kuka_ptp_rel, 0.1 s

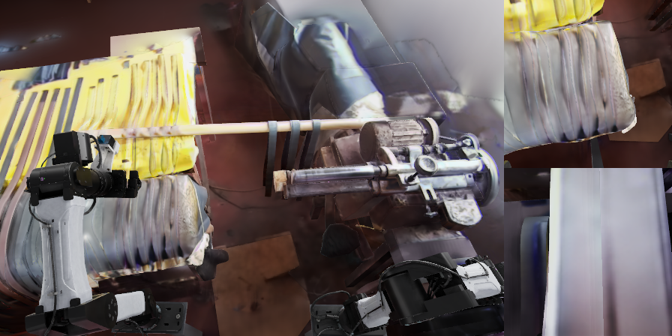R joints -77 89 52 -23 -2 9, 90 -647 79, 15 -48 -87, -99 -11 -12, 52. L joints 12 76 98 -83 7 11, 277 332 314, 48 -1 -88, -1 -100 0, 95. Camera -104 -37 974, 55 3 -83, 2 -100 -2

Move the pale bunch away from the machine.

R: PTP_REL {A1 -0.21, A2 0.18, A3 -3.33, A4 4.28, A5 0.32, A6 0.14}
R: GRIP(11.3)
